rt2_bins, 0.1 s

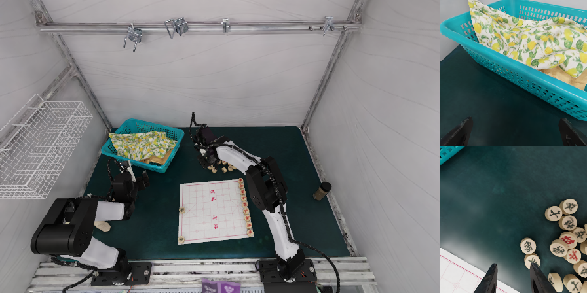R 444 4 82, 36 25 -90, 57 -82 -1, 35. L 376 330 79, 88 21 -42, 24 -97 1, 93. Camera -127 -52 872, 64 -1 -77, -2 -100 0

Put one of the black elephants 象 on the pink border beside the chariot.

0 132 127 126 128 128 126 161 128 128 128 128 128 128 0
